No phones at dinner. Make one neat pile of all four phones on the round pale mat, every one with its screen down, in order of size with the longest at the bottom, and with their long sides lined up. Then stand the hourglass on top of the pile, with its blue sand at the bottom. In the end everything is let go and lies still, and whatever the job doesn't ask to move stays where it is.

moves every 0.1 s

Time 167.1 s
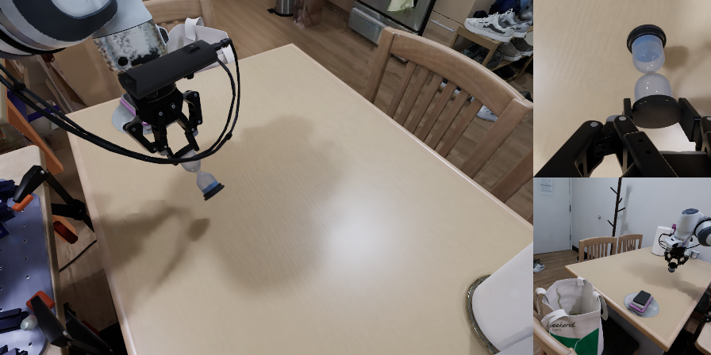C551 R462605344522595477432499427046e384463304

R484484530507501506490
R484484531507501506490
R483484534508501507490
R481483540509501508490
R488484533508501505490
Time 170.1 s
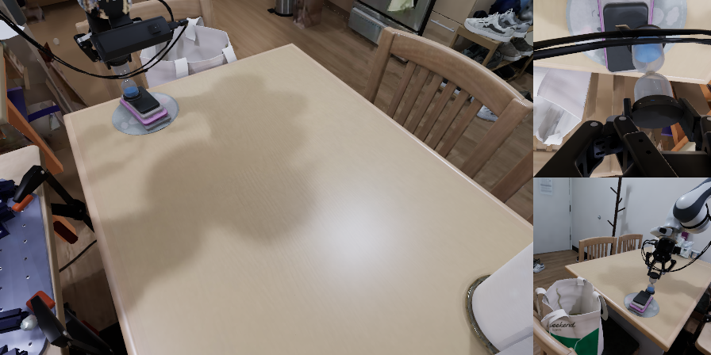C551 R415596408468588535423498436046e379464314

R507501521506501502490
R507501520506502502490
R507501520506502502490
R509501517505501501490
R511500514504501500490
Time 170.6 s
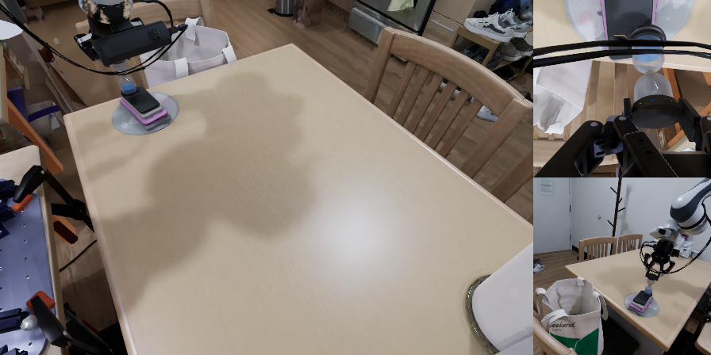C551 R413596412465585540423498437046e380465316

R512500512
R513499511
R513499510
R513499510
R512500508
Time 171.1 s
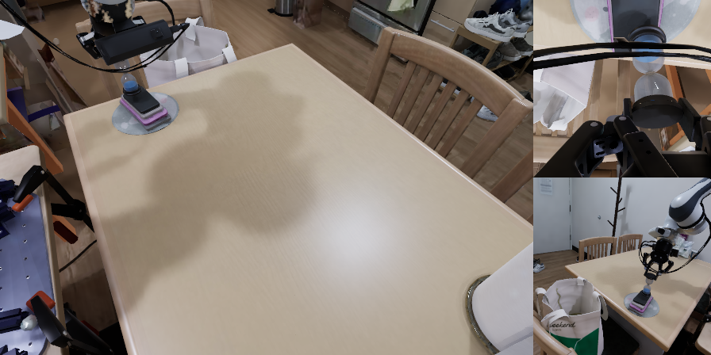C551 R414596414465584542423499437046e380465317

R509502505
R505502503
R502501501
hold
hold
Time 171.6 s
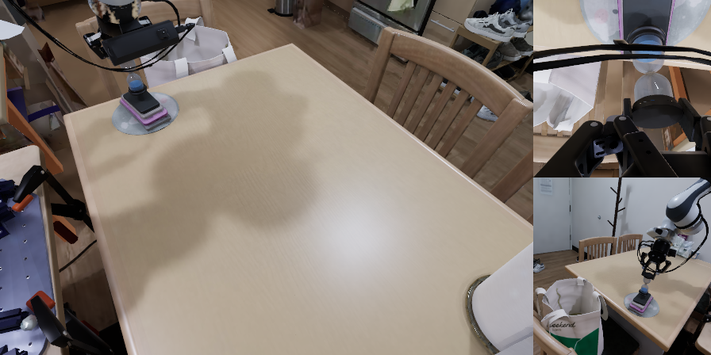C551 R416596415466584542422500437046e381466319

R499499499
R499499499
R499499499
R499499498
R499499498
R499499498
R499499498
R499499498
R499499498
R499499498
R499499498
R499499498
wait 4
R500504500
R501509501
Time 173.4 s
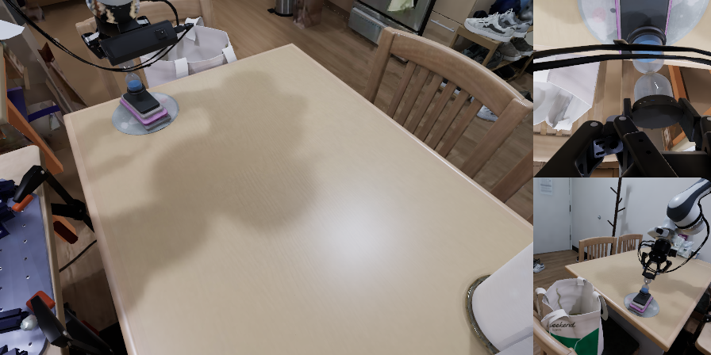C551 R416596415466584543422500437046e381465318

R501512501
R501514501
R502513502
R503515503
R503517503
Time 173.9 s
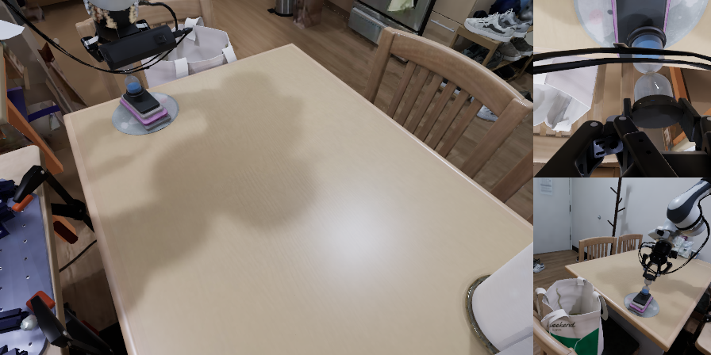C551 R415598414466583543422500438046e381466319

R504518503
R504517503
R504514504
R504511504
R504509505
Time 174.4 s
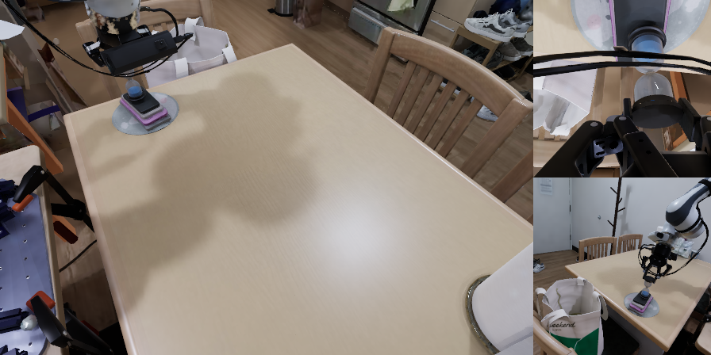C551 R415600414466583543422500438046e382466320

R505508505
R505508505
R504507505
R504506505
R503503505
R502501503
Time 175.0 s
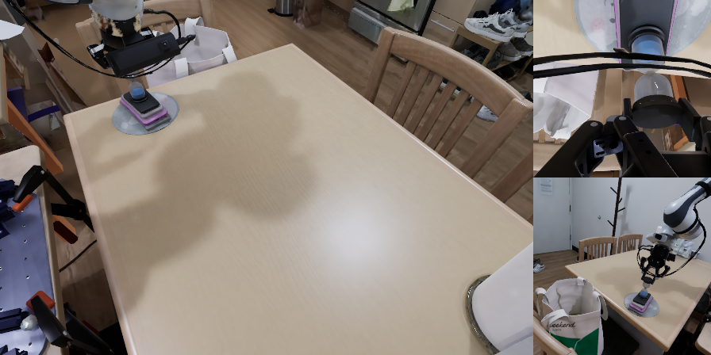C551 R416602415466584543422500437046e383467322

hold
hold
hold
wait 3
R499500499499500500540
R499500499499500500540
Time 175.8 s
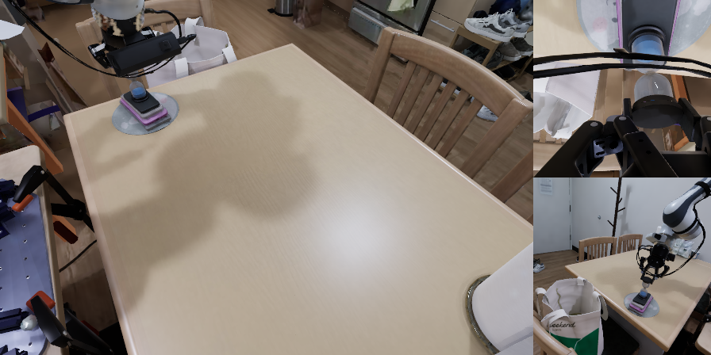C551 R416602415466584543422500437050e383467323

R499500499499500500540
R499500499499500500534
R499499499499500500525
R499499499500500500516
R499499499500500500507
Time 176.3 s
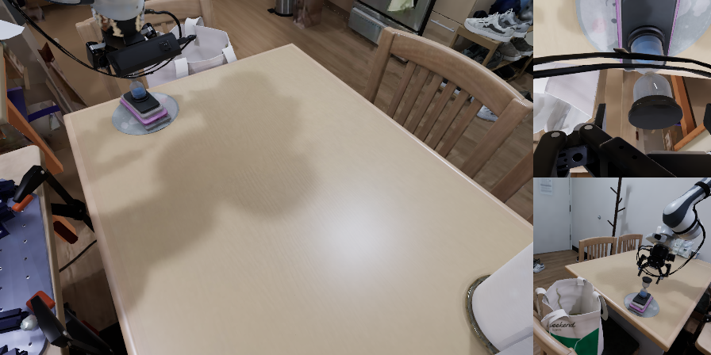C551 R416602415466584542422500437088e383467323

hold
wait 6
R503488495
R507476490
R510461487
R510448484
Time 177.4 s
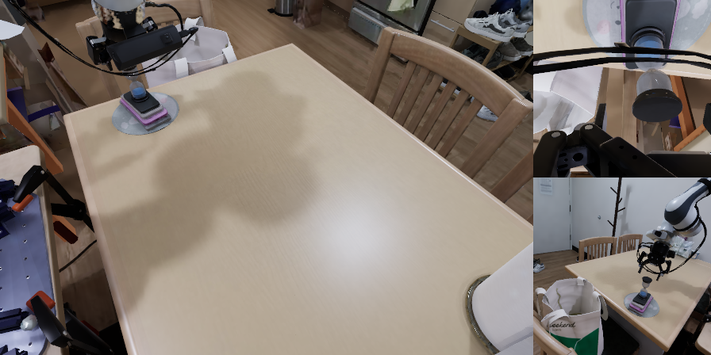C551 R418599414467585541422501437087e382466321

R508441482
R506438481
R503439481
R502441482
R499459486
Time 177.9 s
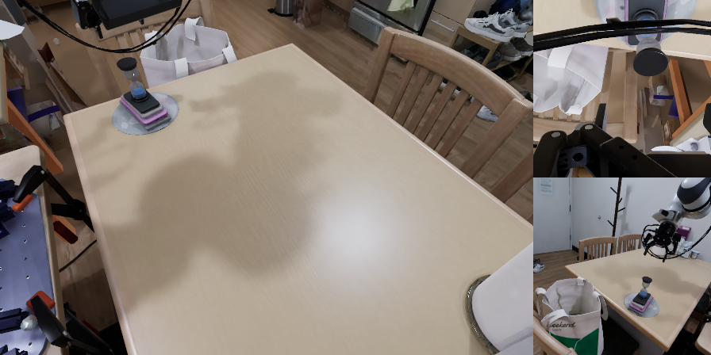C551 R423578410468585542422501437087e377462306

R497476490
R496491492
R496499494
R497501496
R499499498
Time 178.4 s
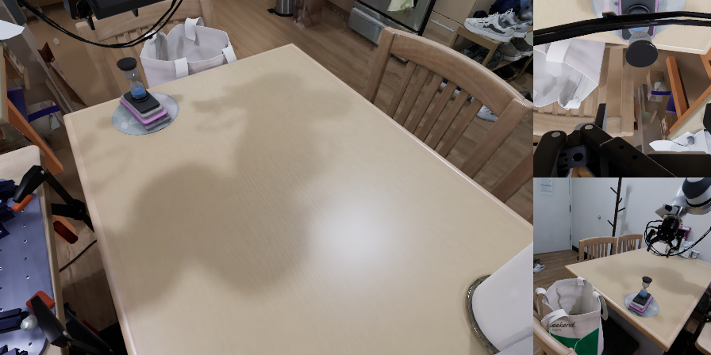C551 R422573407466584542422500437087e375461301

R500497500
R500497501
R499497502
R499498502
R499498502
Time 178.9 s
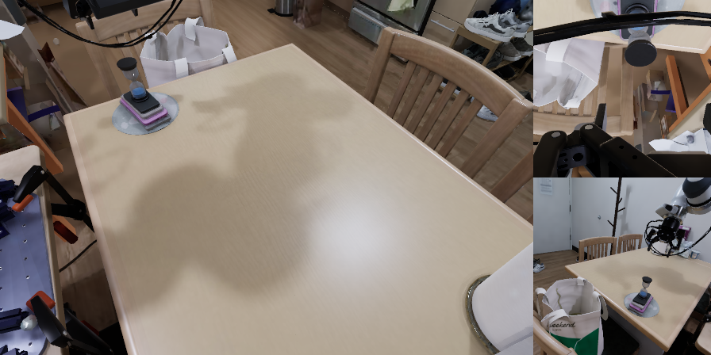C551 R422572407466584542422500437087e375461300

hold
hold
hold
hold
hold
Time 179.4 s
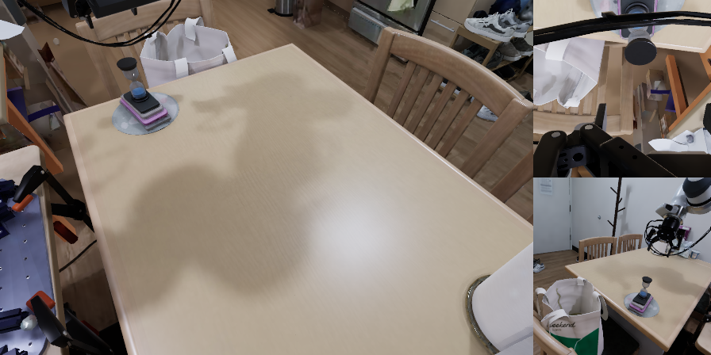C551 R422572407466584543422500437087e375461300

hold
hold
hold
hold
hold
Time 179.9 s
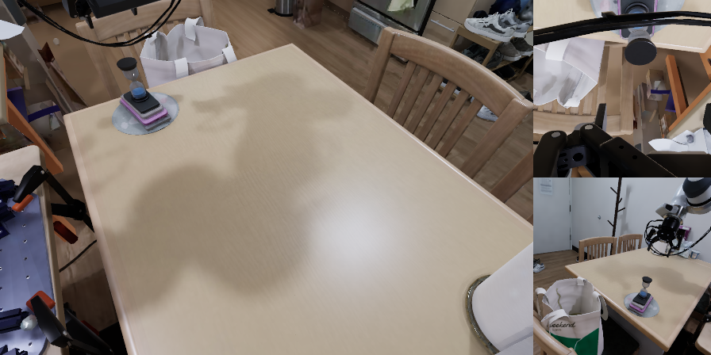C551 R422572407466584543422500437087e375461300

hold
hold
hold
hold
hold
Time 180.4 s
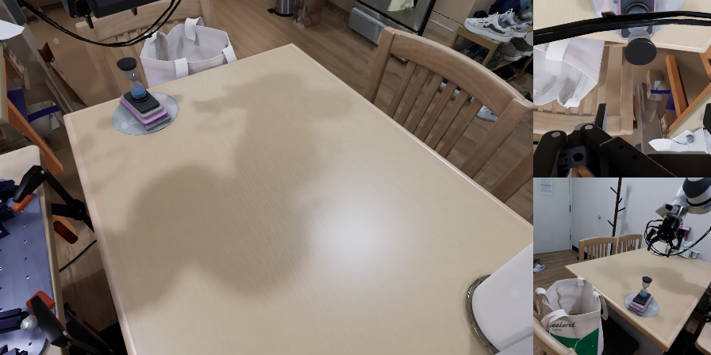C551 R422572407466584543422500437087e375461300

done
